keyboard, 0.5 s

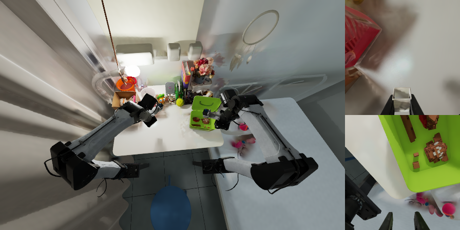R 283 566 191, 0 100 -6, 48 6 88, 28. L -129 602 241, 8 97 23, 68 12 -73, 19. Camera 730, 2 91 42, 100 -2 0

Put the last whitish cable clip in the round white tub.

L> a2 r46 w57 i5 q12 l3 x19
